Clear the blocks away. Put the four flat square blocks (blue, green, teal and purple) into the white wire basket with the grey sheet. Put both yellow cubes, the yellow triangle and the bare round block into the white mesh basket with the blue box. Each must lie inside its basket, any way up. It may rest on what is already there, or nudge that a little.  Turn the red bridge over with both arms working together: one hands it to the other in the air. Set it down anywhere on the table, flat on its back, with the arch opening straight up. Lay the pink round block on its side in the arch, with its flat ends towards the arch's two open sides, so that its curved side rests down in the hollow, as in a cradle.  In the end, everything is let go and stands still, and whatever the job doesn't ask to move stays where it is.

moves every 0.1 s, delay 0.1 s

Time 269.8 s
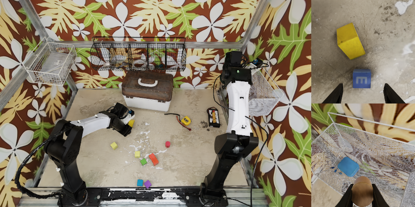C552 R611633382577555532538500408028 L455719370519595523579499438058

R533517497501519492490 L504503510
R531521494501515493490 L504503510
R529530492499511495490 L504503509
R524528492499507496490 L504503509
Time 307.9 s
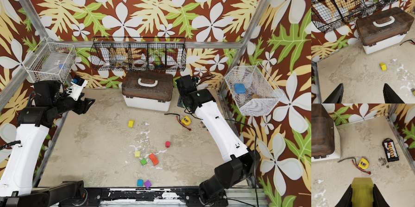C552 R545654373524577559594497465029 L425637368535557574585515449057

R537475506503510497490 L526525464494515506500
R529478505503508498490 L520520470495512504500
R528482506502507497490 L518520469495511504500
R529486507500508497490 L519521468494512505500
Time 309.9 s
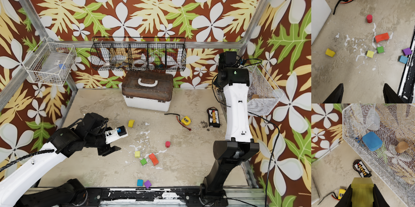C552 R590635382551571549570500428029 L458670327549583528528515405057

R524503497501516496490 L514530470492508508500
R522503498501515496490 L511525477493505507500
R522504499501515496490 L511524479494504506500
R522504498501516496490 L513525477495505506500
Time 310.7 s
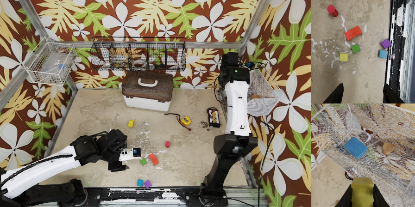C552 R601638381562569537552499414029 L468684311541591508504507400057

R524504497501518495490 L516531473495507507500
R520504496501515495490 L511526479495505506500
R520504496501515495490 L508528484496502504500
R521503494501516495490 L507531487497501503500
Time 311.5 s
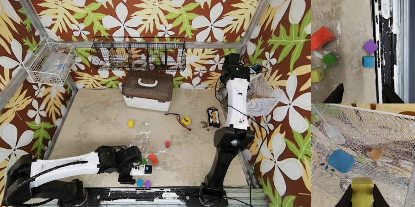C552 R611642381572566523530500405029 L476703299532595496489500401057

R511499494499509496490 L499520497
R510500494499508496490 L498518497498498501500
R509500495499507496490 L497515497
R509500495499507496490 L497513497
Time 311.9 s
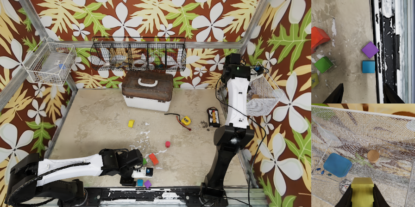C552 R613642380573566520525501403029 L477708298533594496489500401057

R509500495498506496490 L496513496498499502500
R509500496498506496490 L495514496498499503500
R509500496498506495490 L494514495498499503500
R507500496498506495490 L494512495498499503500
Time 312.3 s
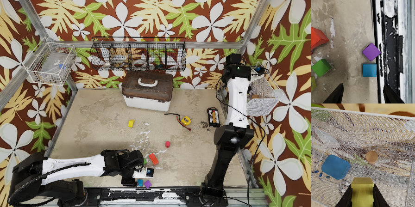C552 R614643380573566518523501403029 L478711299534594496489500401057

R506499496498505496490 L493509495498499503500
R506500496498505496490 L494506496498498502500
R506499496498504496490 L493506496498498503500
R505499496498504496490 L492506495498498503500
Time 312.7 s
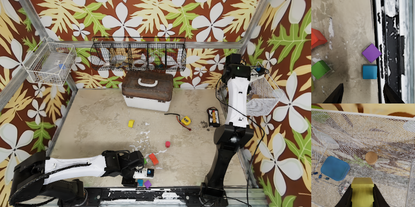C552 R614643380574565517521501402029 L478712299534594496488500401057

R505500497498503497490 L492506495498498503500
R503500498499502498490 L493505496498499503500
R502499498 L495502498
R501499498 L497501499
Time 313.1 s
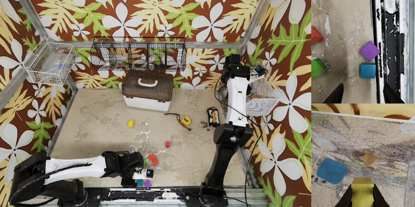C552 R615643379576563514519499402029 L477713298533594496489499401057

L497501499
L498500499
hold
hold
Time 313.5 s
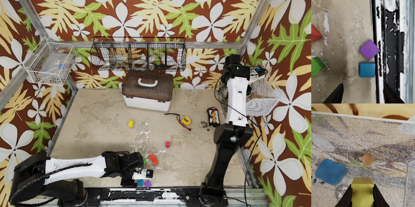C552 R615643379577563513518498402029 L476713297531595495490499401057

R499497500
R499496500
R499496500
R499496500
R499496500
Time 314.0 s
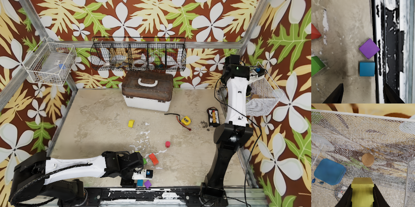C552 R616644379577563513518498402029 L476713297531595495490498401057

R499496499
R499496499
R499496499
R499497499
R499497499
R499498500
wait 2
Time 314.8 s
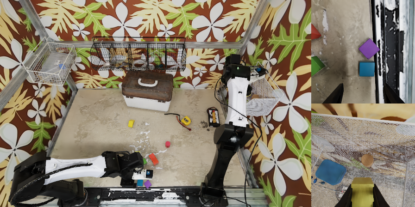C552 R615643379577563513518499402029 L476713297531595495490498401057

hold
R501507501499500503490 L504505498501499499500
R503513500498500506490 L508511496
R505518499497500509490 L511517495501498500500
R505523499496500510490 L509521497
R503524500496499510490 L506519499501497500500
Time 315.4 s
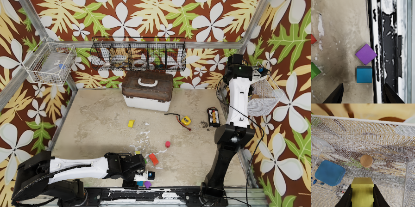C552 R617643378575565514517501402029 L479716295531595494489497401057

R501526502495499510490 L504516502502497499500
R500526503494499509490 L504513503502497499500
R500526503494499509490 L504513503502498500500
R501526504494499508490 L502513502503498500500
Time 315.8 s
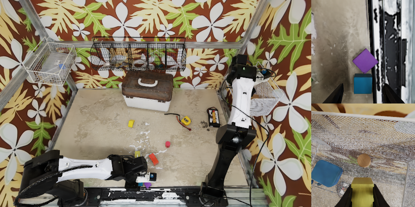C552 R618645377571569514517502402029 L480720295532595494490497401057

R501528504494499508490 L501513502503498501500
R501528503494499508490 L501513502503498500500
R501527504494499507490 L500512503
R500526504493499506490 L499509503
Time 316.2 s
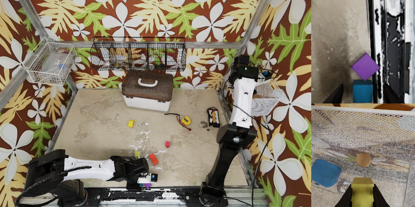C552 R618646376567572514517503402029 L482722295532595494490497401057

R499524504493499505490 L498506503
R499523504493499504490 L498505503
R500522504494499504490 L497506502
R500520504495499504490 L496506502
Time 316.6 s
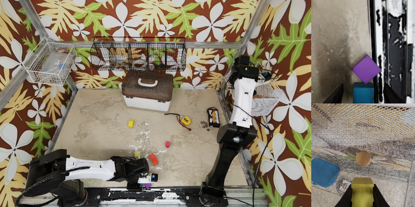C552 R618648376566574514517503402029 L482723295533594495491497400057

R500519504495499503490 L496505502
R500514502496499502490 L498503502
R500508501497499501490 L499501501
hold
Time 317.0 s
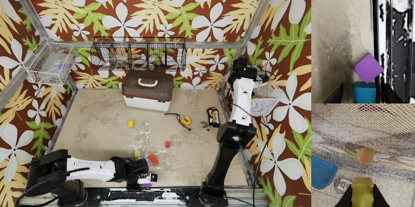C552 R618653377564576511518499402029 L481724295532595497492499400057

hold
R500497500
R500498500
R500498500
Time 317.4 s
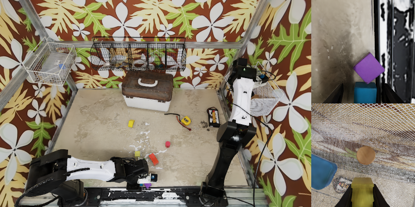C552 R618653377563577511518498402029 L481724295532595497492499400057

R500498500
R500498499
R500498500
R500498500
R500498500
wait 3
R500500499500500500516 L500500500499501500460
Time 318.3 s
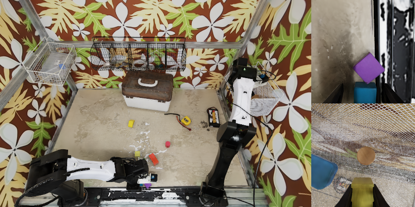C552 R618653378564576511518499402029 L481724295532595497492499400057

R500500499500500500516 L500500500499501500460
R500500500500500500514 L500500500499501500463
L500500500499500500472
R500500500 L501500499499501500472
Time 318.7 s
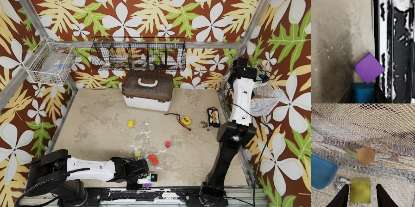C552 R618653377564576511518499402044 L481724295532595497492499400029

L501500499499501500472
R498491500501500496500 L501486499501498499490
R495482501502500492500 L500473500502494498490
R494476501503500489500 L498459504504490496490
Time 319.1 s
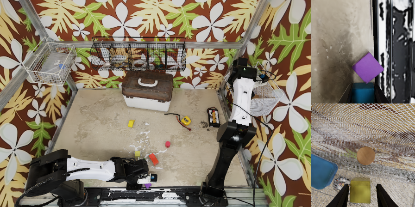C552 R618652377564576511518498402044 L481724295531595496492499400029

R493471501504500487500 L498449510507487494490
R492470501505500487500 L497449513508485494490
R491468499505499488500 L488456519508484495490
R490467497506497490500 L480462523507484496490
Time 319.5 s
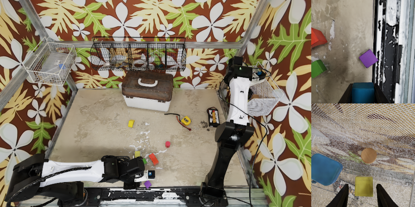C552 R616649379570570511519496402044 L480710296538593503501503400029

R489467496506495492500 L475463527507483496490
R491470495505495493500 L480471524507486497490
R489474496504493495500 L479473525507486497490
R485478497503490497500 L477472527507486497490
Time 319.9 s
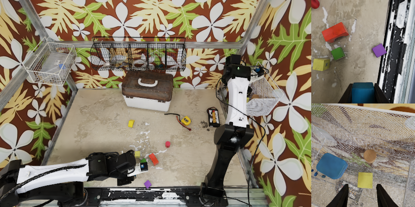C552 R614644379573566516524497403044 L474701301541591512513507401029

R481480498502487499500 L473468532508485495490
R483481499503489500500 L479471526507488495490
R481480500504487501500 L480470525508489495490
R479483501503486502500 L478470526508489495490
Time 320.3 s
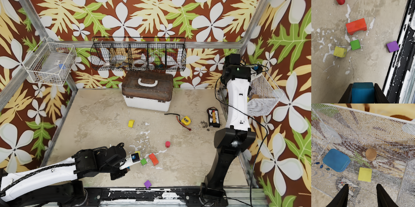C552 R610640378572566522533496406044 L466695308542588521527510404029

R475484501502483502500 L474466531509487494490
R478484502503486502500 L480469525508490495490
R478484502503486502500 L481469524508490495490
R477483502503485503500 L479469524508490495490
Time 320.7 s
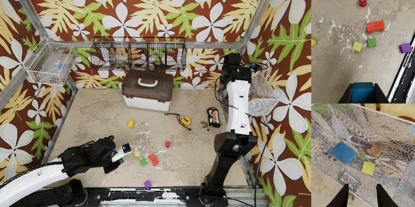C552 R605638378568567529544495410044 L458688316542585531539513409029

R475483502503483503500 L474465528509488494490
R478483501504485503500 L481468523508491494490
R475483500504485503500 L482468521508492494490
R471485501504485503500 L480468522508491494490
